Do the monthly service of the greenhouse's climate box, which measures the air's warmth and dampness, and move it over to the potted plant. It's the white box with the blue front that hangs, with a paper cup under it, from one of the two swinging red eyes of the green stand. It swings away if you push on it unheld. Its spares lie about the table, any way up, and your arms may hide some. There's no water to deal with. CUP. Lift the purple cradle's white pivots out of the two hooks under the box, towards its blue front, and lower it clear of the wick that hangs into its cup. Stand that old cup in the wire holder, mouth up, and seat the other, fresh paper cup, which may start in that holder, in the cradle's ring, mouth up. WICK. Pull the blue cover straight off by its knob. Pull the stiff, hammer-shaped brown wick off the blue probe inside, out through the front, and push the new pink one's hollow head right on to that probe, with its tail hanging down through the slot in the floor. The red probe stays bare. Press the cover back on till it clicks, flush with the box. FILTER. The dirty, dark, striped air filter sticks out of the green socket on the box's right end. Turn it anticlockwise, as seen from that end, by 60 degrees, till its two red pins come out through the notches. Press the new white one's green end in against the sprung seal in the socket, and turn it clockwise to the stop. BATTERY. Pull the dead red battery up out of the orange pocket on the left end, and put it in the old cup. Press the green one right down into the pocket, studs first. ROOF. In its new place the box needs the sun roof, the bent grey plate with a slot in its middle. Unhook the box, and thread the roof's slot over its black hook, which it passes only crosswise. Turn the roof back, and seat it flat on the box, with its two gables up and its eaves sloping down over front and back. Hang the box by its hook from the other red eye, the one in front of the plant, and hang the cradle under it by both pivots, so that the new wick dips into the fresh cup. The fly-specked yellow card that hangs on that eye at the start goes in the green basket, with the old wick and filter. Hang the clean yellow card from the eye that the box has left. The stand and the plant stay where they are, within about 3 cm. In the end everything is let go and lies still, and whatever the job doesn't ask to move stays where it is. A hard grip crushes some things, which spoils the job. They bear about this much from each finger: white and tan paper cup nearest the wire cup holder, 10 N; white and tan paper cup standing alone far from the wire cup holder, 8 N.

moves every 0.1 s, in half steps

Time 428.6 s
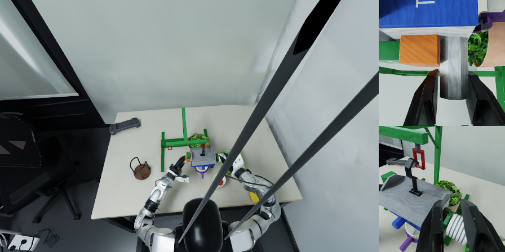C552 R534685349447518583582488556018e582701290 L495711355554497584503600501025e446723281

L498502518
L498500518
L499500514
L499500514
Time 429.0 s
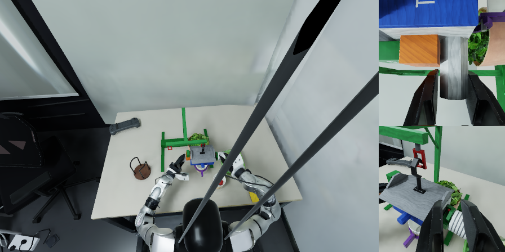C552 R534685349447518583582488556018e582701290 L495711358554498584503600501025e446722283

L499498514
L498498513
L498498507
hold
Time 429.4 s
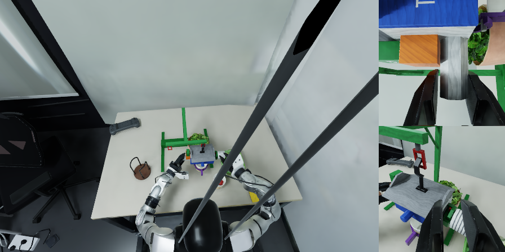C552 R534685349447518583582488556018e582701290 L495712359554498584503600501025e447722284

L501494501
L501494501
L501494501
hold
hold
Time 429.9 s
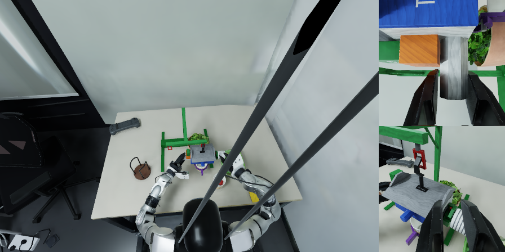C552 R534685349447518583582488556018e582701290 L495711360554497584503600501025e447722284

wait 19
L499506499
L499512499
L500518497
L499524496
L499524493
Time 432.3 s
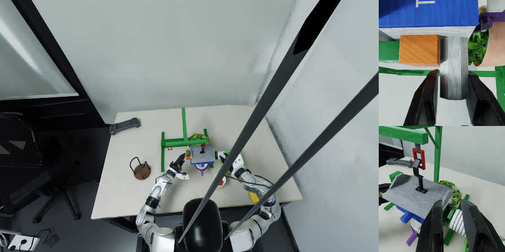C552 R534685349447518583582488556018e582701290 L495713359554496584504600502025e447722284

L500518494
L502512496
L500508497
L499508499
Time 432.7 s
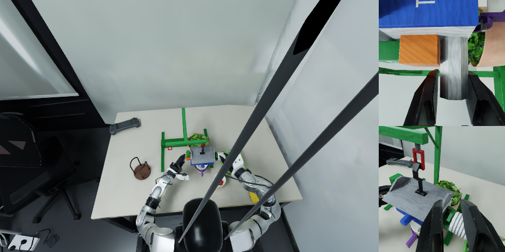C552 R534685349447518583582488556018e582701290 L495714359554496584504600502025e447722283

L499506499
L499508499
L500506497
hold
hold
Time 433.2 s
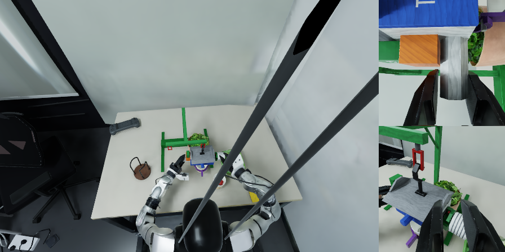C552 R534685349447518583582488556018e582702290 L495714359554496584504600502025e447723283

hold
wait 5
R507530496496500504500
R516558491490498507500
R520574487490500509500
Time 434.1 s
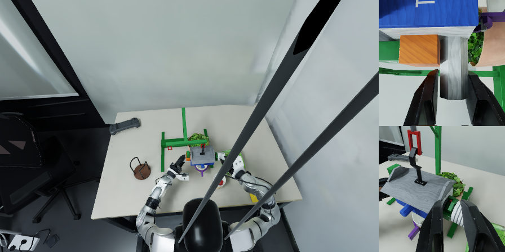C552 R536693348446522581582494557018e582706286 L495714359554496584504600502025e447723283

R516542491497500506500
R515542489497500506500
R518554490494500505500
R520574487488500508500
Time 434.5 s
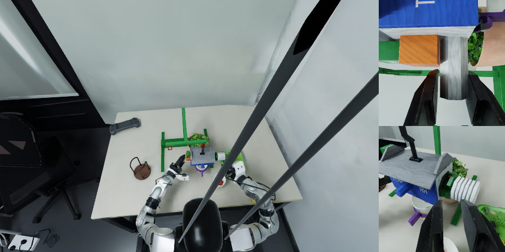C552 R539704346445525580582502557018e582714279 L495714359554496584504600502025e447723283

R513548491494500505500
R513546491497498506500
R513558488493498507500
R518572487490500507500
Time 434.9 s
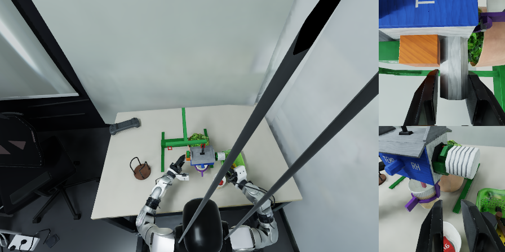C552 R542714344444527578582508556018e580719272 L495714359554496584504600502025e447723283

R512552489494498505500
R512546492494498505500
R509542492494498505500
R508542490493500504500
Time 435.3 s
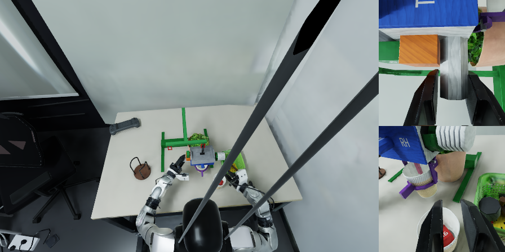C552 R544723343443528577582513556018e579721266 L495714359554496584504600502025e447723283

R506536492494500503500
R503530492496498504500
R502524493496498504500
R502522493
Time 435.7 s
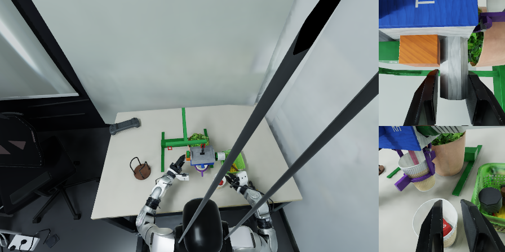C552 R546727342442529576581516556018e579722264 L495714359554496584504600502025e447723283

R499520493497498503500
R500520492497500503500
R500520492496498504500
R499516493
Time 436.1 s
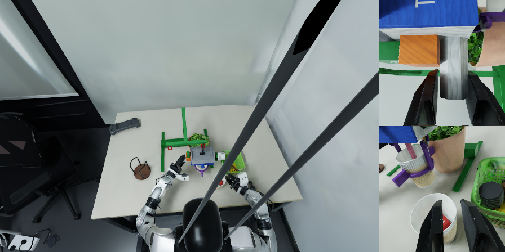C552 R546730341442529576581518556018e578722263 L495714359554496584504600502024e447723283

R499510496
R497506494
R497504494
R496502496
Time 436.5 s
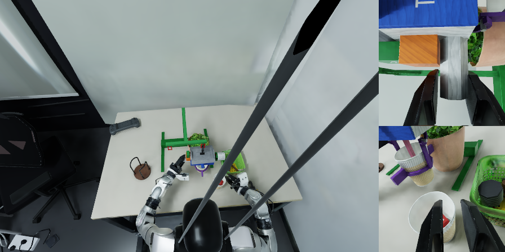C552 R547731341441530575581518556018e578722262 L495714359554496584504600502024e447723283

R496502496
R496502496
R496502496
R497500497
hold
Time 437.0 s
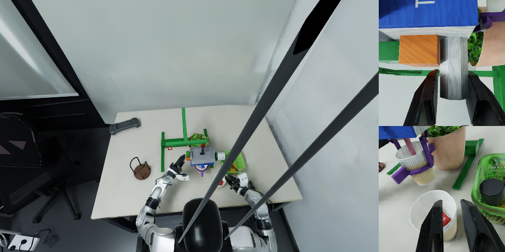C552 R546731341441530575581519556018e578722262 L495714359554496584504600502024e447723283

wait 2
L500500500500500500529
L500500500500500500529
L500500500500500500523
L500498500500500500505
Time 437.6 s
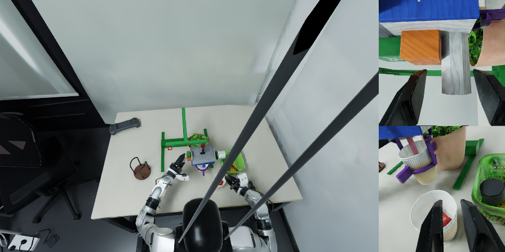C552 R546731341441530575581519556018e578722262 L495715359554497584504600502051e447723283

hold
hold
hold
hold
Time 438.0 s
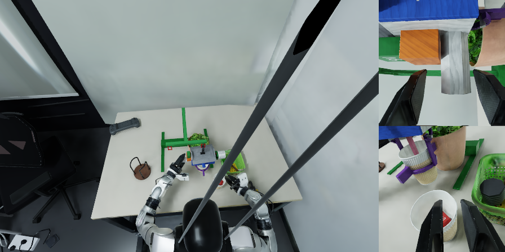C552 R546731341441530575581519556018e578722262 L495715359554497584503600501051e447723283

hold
hold
hold
hold
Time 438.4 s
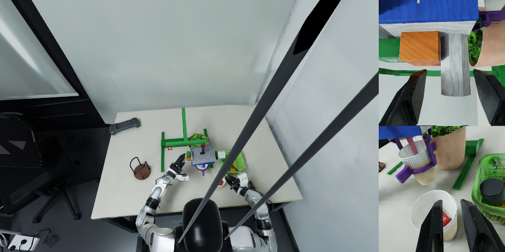C552 R546731341441530575581519556018e578722262 L495715359554497584503600502051e447723283

hold
hold
hold
hold
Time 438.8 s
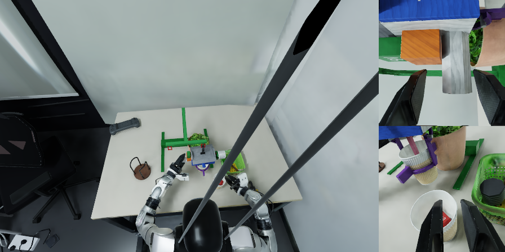C552 R546731341441530575581519556018e578722262 L495715359554497584503600502051e447723283

hold
hold
hold
hold
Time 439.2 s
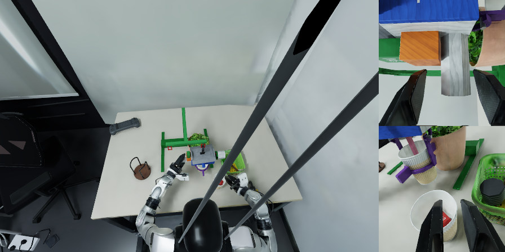C552 R546731341441530575581519556018e578722262 L495715359554497584503600502051e447723283

hold
hold
hold
hold
hold
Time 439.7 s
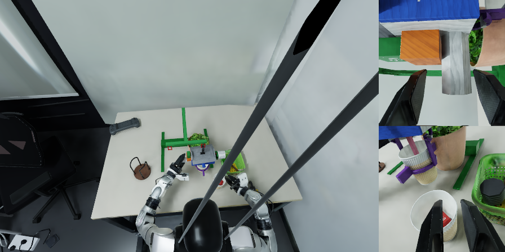C552 R546731341441530575581519556018e578722262 L495715359554497584503600502051e447723283

hold
hold
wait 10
L483502475
L469504450
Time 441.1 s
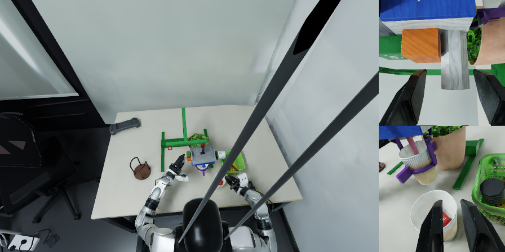C552 R546731341441530575581519556018e578722262 L493715356554498584502600501051e446723280

L466500444
L485496438504504507500
L496500430506504516500
L515506433508506530500
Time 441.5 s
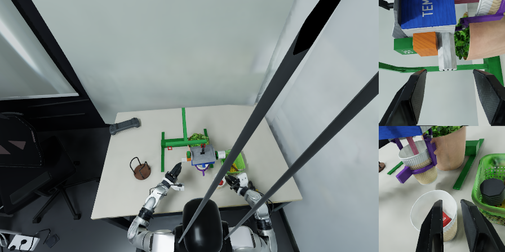C552 R546731341441530575581519556018e578722262 L490717345556500583496600502051e440722271

L530506446511508536500
L540508461512510540500
L543518464508510541500
L543522470508510541531
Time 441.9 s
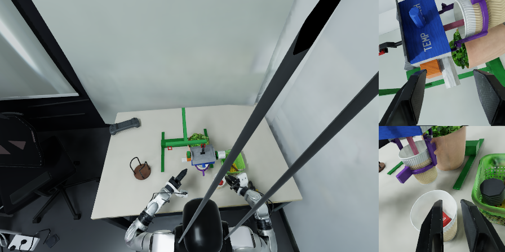C552 R546731341441530575581519556018e578722262 L497718337560508580473596510057e439721269

L542520472508510541531
L544524477508510541519
L544526480506510543500
L543528482505510544500
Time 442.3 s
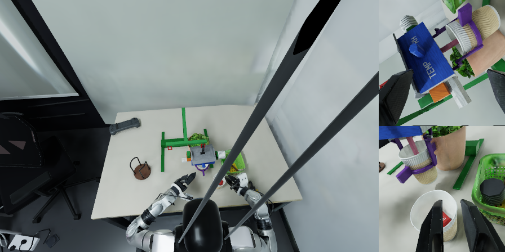C552 R546731341441530575581519556018e578722262 L504722334562519576451585519082e440720273

L545528481505512544500
L546530483504512543500
L545532484504512543500
L546534485502510544500
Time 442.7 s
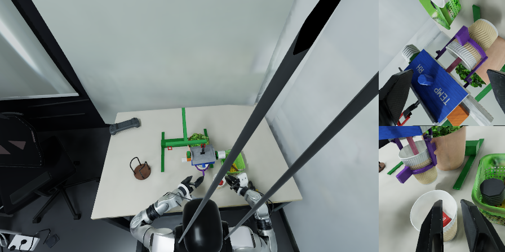C552 R546731341441530575581519556018e578722262 L511725332561531573433569526082e443720280

L545536487502510544500
L547534487502512544500
L544536490502512544500
L543536491501512545500
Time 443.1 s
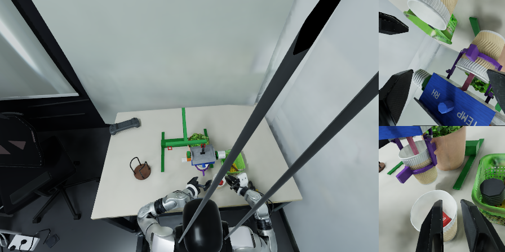C552 R546731341441530575581519556018e578722262 L519728330557543570420549535082e449719290

L541536492502512544500
L541536492502514544500
L543538494501516543500
L544538498501516543500
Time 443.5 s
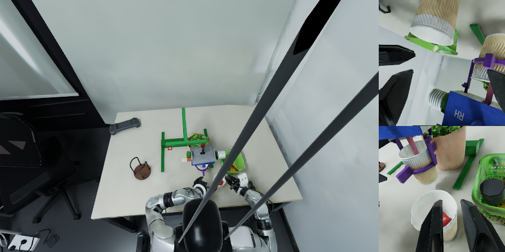C552 R546731341441530575581519556018e578722262 L525732329552553567415526545082e458715298

L543538499501518543500
R509504513500502503500 L532534503498514534500
R517506522500504506500 L520530504496508525500
R523508528498506507500 L514524504496504517500
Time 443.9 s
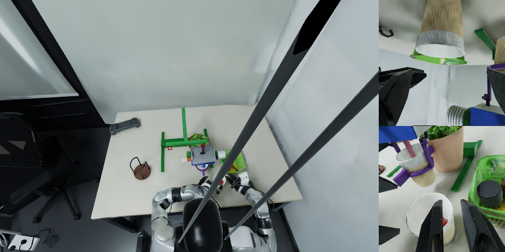C552 R548731343441528576581521555018e578722263 L530736330547561564415510552082e466711303

R519510524497504506500 L511518503498504513500
R515510519498504504500 L510514502498504510500
R512508516 L508512503497502508500
R512506516500502503500 L511510501497504506500
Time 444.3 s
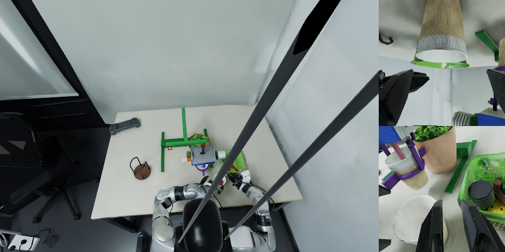C552 R550733346442527577581523553018e578723265 L531737331544563563416505554082e468709304

R509506516498502504500 L510510502497502506500
R512506516 L510508502498502507500
R508504512 L508506500497502506500
R504504507 L504506499
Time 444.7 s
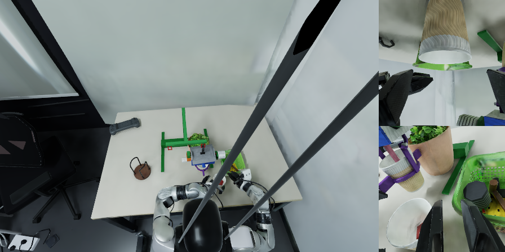C552 R552733348442527577581526552018e577723267 L532738331544565562417503555082e470708305

R501500504 L501506499
R501500504 L503506500
L503504500
L503504500
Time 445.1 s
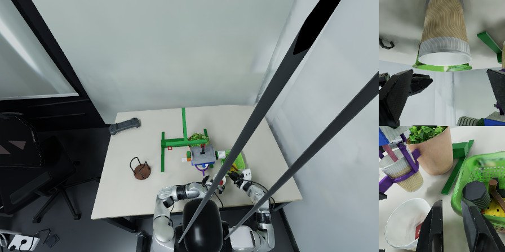C552 R552734348442527577581526552018e577723267 L532738331543566562417503555082e470708305

hold
hold
hold
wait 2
L510510508503498500500
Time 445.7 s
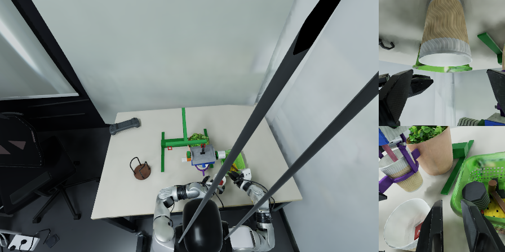C552 R552734349442527577581525552018e578723268 L533739331543566561417503555082e471708305

L519518512504498499500
L522520518507496499500
L510516518507496499500
L506514516
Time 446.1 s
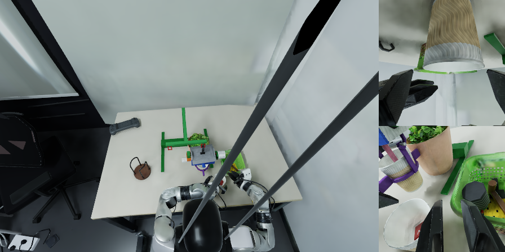C552 R552734349442527577581525552018e578723268 L536741333543564563417502555082e474709305

L505512514
L506512516
L506512516
L506512516
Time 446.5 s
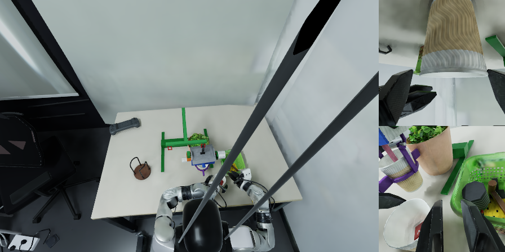C552 R552734349442527577581525552018e578723268 L537744335543565563416502555082e475710305

L506510516
L505504512
L502500509
L500498506
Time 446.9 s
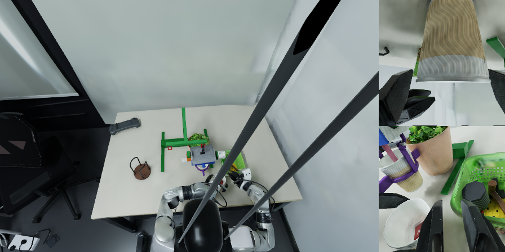C552 R552734349442527577581525552018e578723268 L538745336543565563416502555082e476710305

L500496503
L500496503
L500496503501498499495
L500496503501500499495
L501498501501500499495
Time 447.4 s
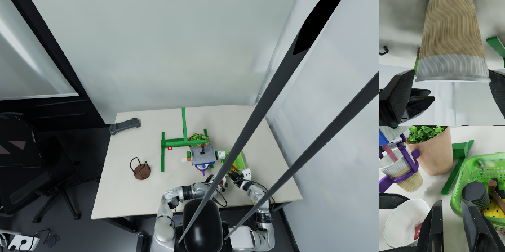C552 R552734349442527577581525552018e578723268 L538745336543564564416502554077e476710305

L500498500500500500495
L500498500500500500495
L500500500500500500495
hold
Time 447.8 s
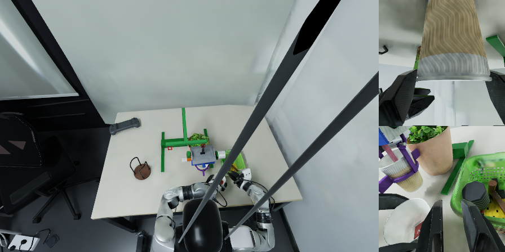C552 R552734349442527577581525552018e578723268 L538745336543564564416502554071e476710305

hold
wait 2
L500500500500500500495
L500500500500500500495
L500500500500500500495
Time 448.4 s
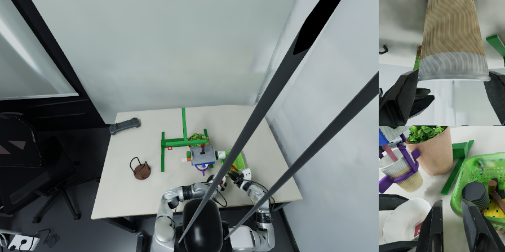C552 R552734349442527577581525552018e578723268 L538745336543564564416502554068e476710305

hold
hold
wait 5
L496470498
L492438497
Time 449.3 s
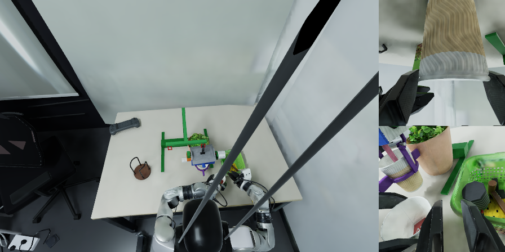C552 R552734349442527577581525552018e578723268 L538742337543563565416501554067e475709305

L482430486499496496500
L465444483497490494500
L456458478499488493500
L453466478499488493500
